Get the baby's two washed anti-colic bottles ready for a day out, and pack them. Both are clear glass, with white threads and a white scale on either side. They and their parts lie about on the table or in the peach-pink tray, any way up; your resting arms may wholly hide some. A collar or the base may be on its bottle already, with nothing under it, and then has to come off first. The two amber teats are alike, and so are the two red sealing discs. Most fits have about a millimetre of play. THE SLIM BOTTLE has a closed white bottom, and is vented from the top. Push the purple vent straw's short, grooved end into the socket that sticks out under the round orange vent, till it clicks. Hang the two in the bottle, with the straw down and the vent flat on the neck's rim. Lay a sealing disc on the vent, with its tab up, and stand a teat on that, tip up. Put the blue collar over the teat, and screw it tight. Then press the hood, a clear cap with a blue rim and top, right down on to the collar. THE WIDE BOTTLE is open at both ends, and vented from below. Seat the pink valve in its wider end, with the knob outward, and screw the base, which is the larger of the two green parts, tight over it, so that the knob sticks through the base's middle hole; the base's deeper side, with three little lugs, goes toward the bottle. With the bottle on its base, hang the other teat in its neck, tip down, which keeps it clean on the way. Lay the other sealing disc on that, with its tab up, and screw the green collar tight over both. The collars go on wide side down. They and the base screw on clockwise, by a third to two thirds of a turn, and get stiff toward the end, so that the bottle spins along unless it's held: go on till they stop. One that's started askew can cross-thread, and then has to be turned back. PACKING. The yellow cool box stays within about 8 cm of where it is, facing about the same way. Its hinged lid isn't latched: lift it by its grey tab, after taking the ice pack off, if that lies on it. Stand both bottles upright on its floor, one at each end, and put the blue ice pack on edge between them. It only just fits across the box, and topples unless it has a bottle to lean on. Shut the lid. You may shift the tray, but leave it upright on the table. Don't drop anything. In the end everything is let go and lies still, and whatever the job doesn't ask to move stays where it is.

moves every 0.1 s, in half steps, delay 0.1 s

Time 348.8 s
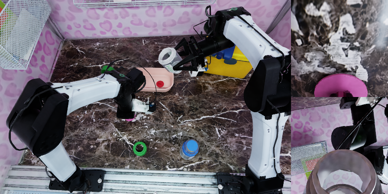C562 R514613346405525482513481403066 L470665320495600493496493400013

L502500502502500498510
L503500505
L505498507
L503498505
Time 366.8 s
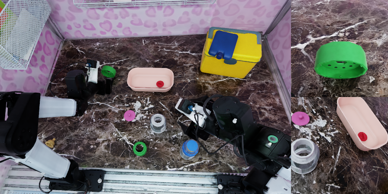C562 R525629307446562557553473580081 L438655363526552581596497472092

L513510543
L511500530
L510498526
L513498522
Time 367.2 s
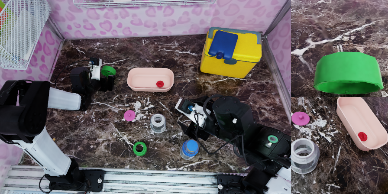C562 R525629307446562557553473580081 L438659369525552582596497473092

L515502523
L515506519
L514506516
L512506516
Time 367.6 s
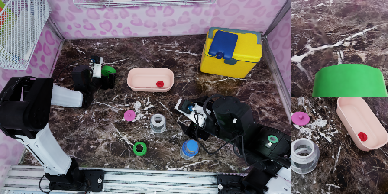C562 R525629307446562557553473580081 L439660372524551582596498473092

L514504516
L512500512
L511498508
L510498504
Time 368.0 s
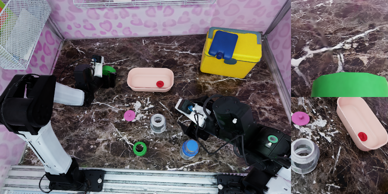C562 R525629307446562557553473580081 L440661374524551582596498473092

L510498504
L510498504
L510498502
L508498501
L506500501
hold
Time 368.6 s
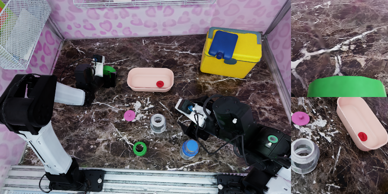C562 R525629307446562557553473580081 L441661374525551582596498472092

hold
L500500500500500500460
L500500500500500500460
L500500500500500500460
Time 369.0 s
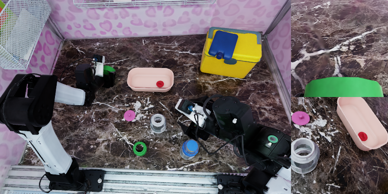C562 R525629307446562557553473580081 L441661374525551582596498472070

L500500500500500500460
L500500500500500500460
L500500500500500500460
hold
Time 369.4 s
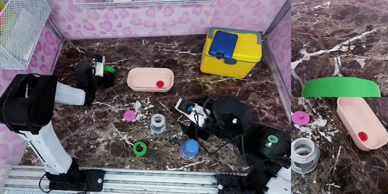C562 R525629307446562557553473580081 L441661374525551582596498472067

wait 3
L497480495496500501490
L493460491493502505490
L481450477484504510490
L473442465480506513490
L462454449469510519490
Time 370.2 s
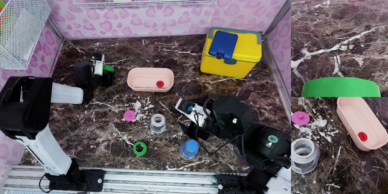C562 R525629307446562557553473580081 L440657373525554580596498472068

L448478435458512524490
L446498418448516524490
L448508407443518525490
L451510401441520525490
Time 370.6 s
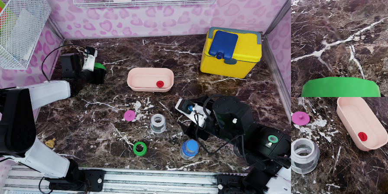C562 R525629307446562557553473580081 L432650368519568571595504470068

L453506399441522525490
L452500397442522523490
L450496395444520523490
L449496392443520525490
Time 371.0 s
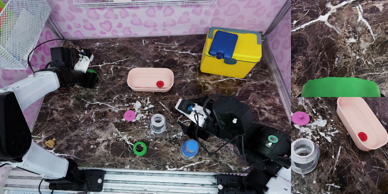C562 R525629307446562557553473580081 L425650360515585550592507462068

L447496392443518527490
L445502392443518527490
L443510389441518525490
L441522387437518524490
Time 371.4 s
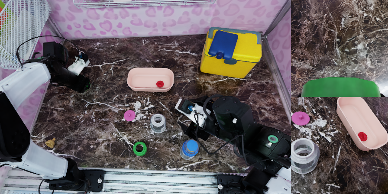C562 R525629307446562557553473580081 L417648350506595530588509454068

L441530387435518524490
L443530389435518524490
L443526389437516524490
L441520391439516525490
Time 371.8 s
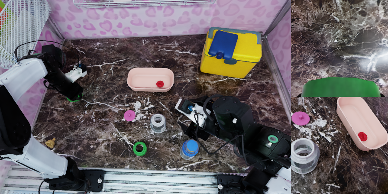C562 R525629307446562557553473580081 L409652340495600505584507446068

L440516393439516525490
L440514395439516525490
L445510400442516523490
L459504416451512516490
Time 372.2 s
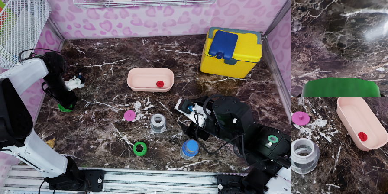C562 R525629307446562557553473580081 L401656331482597484580505440068

L466504424457510513490
L471508428462508510490
L475510431462508508490
L482508434466506507490
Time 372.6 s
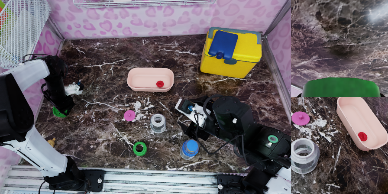C562 R525629307446562557553473580081 L396658326473593473577504437068

L490510438469504503490
L493510442471504501490
L494512446474504500490
L494514448476502500490
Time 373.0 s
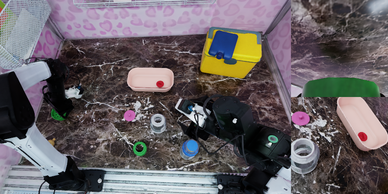C562 R525629307446562557553473580081 L394661324470590468576503435068

L496514451478502498490
L497514455480502499490
L499510457480502499490
L499504457480502497490
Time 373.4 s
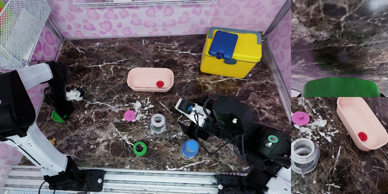C562 R525629307446562557553473580081 L393663323469589467576502435068

L501500458482502497490
L501498458482502497490
L501498458480500497490
L501496458480500497490
